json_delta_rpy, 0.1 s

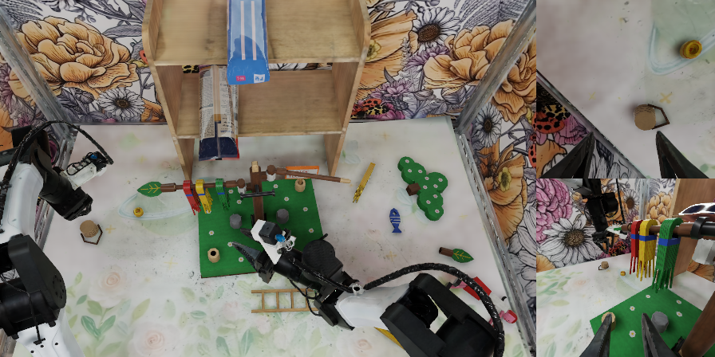R 327 55 151, 50 86 -6, 87 -50 1, 30. L 453 445 94, 22 -1 -98, -67 -73 -15, 62. Camera -8 14 926, 53 -2 -85, -2 -100 1

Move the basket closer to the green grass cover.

{"left": {"position": {"x": -2.1, "y": 1.6, "z": 1.0}, "rotation": {"roll": 0.5, "pitch": 1.0, "yaw": -2.0}, "grip": 0.67}}
